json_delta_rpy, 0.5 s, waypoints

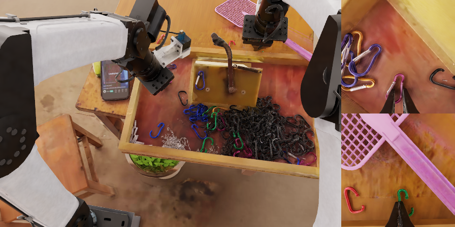R 508 -123 4, 13 -1 -99, -2 -100 1, 3. L 357 116 14, 18 -18 -97, -68 -74 1, 13. Camera 53 2 554, 38 13 -92, 16 -98 -8

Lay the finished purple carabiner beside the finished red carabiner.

{"right": {"position": {"x": 4.5, "y": 4.6, "z": 5.5}, "rotation": {"roll": 0.6, "pitch": -1.8, "yaw": 0.3}, "grip": 0.00}, "left": {"position": {"x": -4.5, "y": 1.2, "z": -9.0}, "rotation": {"roll": 0.2, "pitch": 2.0, "yaw": 0.0}, "grip": 0.11}}
